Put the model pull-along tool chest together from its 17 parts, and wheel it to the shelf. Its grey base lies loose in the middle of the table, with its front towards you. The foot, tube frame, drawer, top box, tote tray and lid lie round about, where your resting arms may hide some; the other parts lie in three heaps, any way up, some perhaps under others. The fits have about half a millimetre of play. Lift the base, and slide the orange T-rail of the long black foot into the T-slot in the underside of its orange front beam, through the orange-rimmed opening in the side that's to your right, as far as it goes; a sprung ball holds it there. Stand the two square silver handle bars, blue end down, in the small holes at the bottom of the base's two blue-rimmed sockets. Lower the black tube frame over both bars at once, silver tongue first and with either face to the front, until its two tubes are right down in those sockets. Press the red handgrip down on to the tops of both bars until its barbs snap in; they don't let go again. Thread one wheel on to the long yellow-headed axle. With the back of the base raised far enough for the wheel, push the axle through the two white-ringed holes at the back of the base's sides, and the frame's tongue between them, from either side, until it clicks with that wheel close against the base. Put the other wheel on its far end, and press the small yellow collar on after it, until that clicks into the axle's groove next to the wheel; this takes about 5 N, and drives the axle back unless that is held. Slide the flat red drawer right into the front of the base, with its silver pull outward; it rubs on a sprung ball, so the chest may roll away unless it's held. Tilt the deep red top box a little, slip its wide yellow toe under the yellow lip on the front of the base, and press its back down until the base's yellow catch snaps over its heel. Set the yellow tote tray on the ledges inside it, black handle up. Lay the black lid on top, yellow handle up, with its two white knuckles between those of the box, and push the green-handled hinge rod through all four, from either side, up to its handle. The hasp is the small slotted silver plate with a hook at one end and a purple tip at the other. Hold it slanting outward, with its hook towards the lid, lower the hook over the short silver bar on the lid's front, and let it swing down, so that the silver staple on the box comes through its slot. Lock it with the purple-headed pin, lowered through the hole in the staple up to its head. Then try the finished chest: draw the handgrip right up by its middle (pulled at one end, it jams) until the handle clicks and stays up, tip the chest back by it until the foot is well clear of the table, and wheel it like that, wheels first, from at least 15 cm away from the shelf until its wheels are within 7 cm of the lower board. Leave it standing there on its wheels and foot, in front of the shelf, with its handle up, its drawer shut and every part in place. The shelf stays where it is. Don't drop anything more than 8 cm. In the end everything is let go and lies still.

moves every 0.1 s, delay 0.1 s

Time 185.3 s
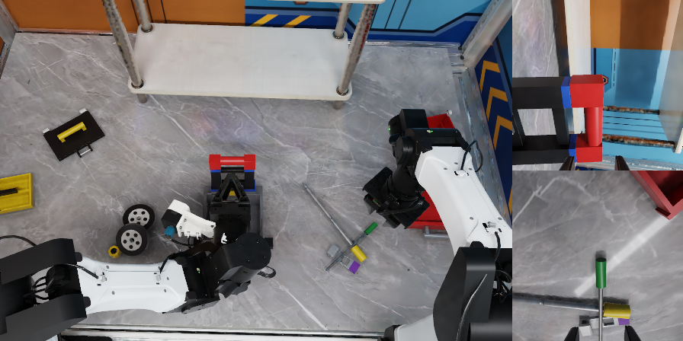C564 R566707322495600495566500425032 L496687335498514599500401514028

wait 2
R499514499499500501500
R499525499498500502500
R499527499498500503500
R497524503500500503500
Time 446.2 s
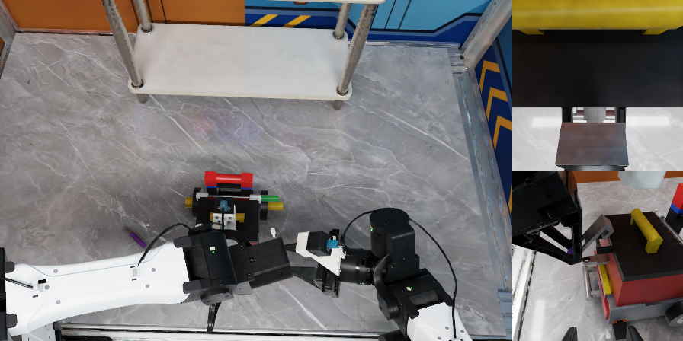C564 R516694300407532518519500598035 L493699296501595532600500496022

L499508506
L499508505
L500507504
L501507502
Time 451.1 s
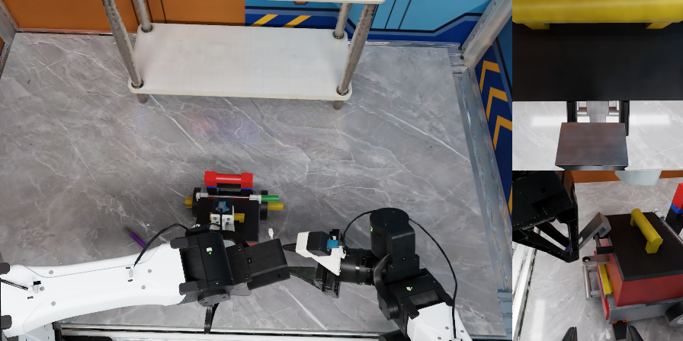C564 R516694300407532518519500598035 L492699295501595532600500496022

hold
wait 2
L500502502
L499504504
L499505506
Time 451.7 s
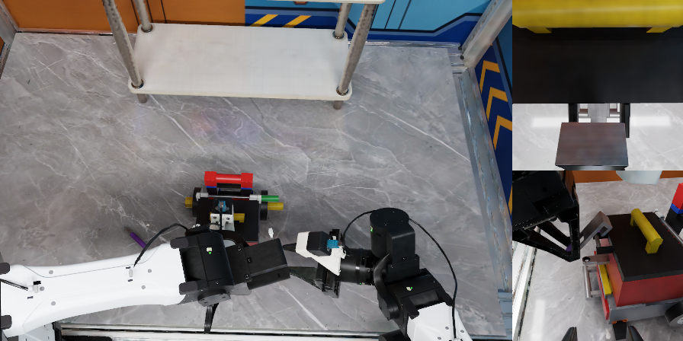C564 R516694300407532518519500598035 L492698296501595532600501496022

L499507507500499500490
L500508506
L499510505
L501510503
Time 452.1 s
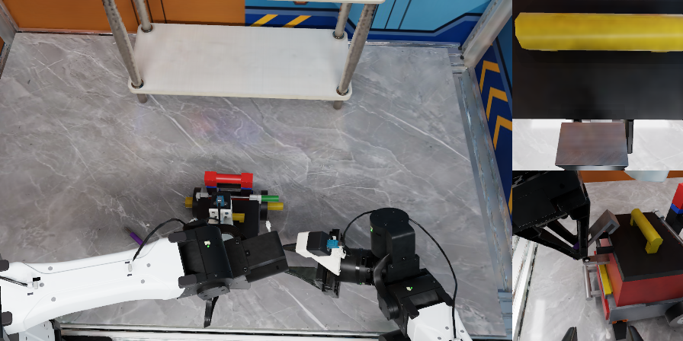C564 R516694300407532518519500598035 L492698298501594533600500497022

L501509502
L503508500
L504508500
L505507500
L506507500
L507507500
L507507500
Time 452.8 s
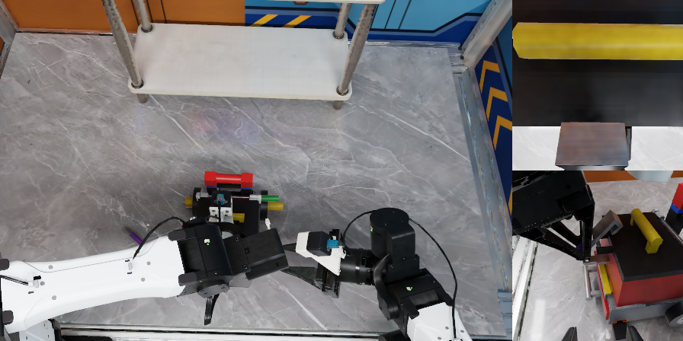C564 R516694300407532518519500598035 L492699299502594533600499497022

L504508499
L502508497
L501510495
L501512494
L500514493
L500516492
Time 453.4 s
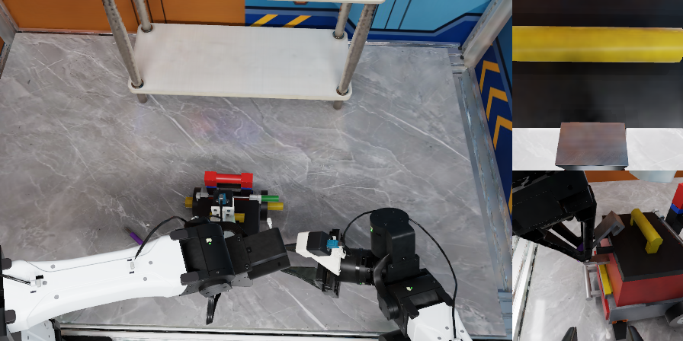C564 R516694300407532518519500598035 L492699299502594533600499497022

L500517490
L500517490
L500515492
L500514493
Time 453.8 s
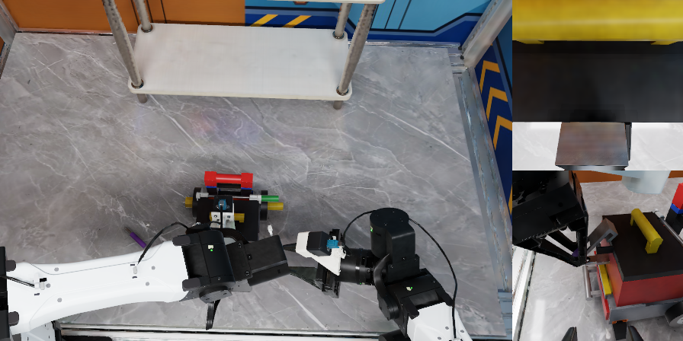C564 R516694300407532518519500598035 L492701297501594533600500497022

L500515492
L499514493
L499512494
L499510496
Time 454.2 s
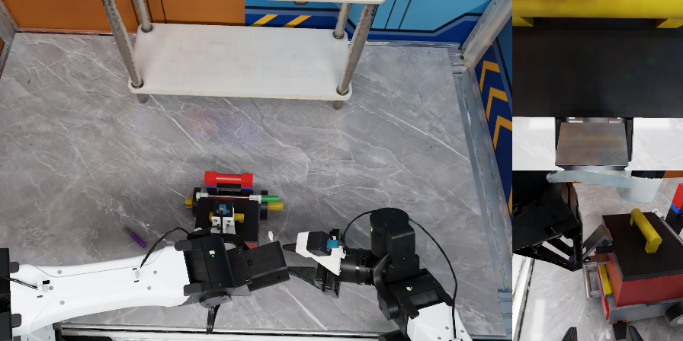C564 R516694300407532518519500598035 L492703296501594533600500497022

L499509496
L499509496
L499509496
L499508496
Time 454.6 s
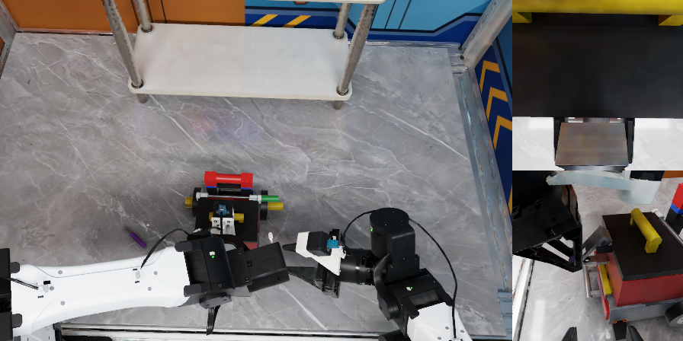C564 R516694300407532518519500598035 L492703296501594533600500497022

L500506498
L500504499
L500504499
L499504500
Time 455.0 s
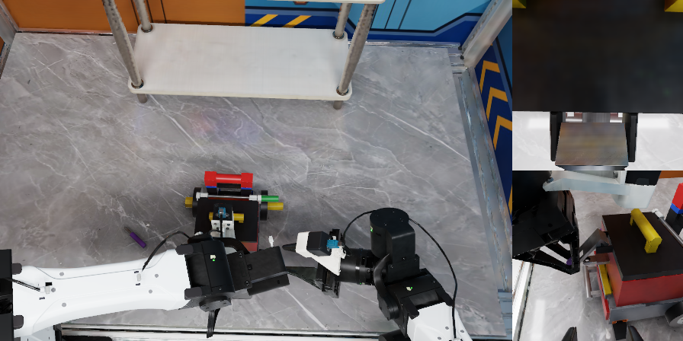C564 R516694300407532518519500598035 L492704295501594533600499497022

L499503500
L499503500
L499503500
L499502500
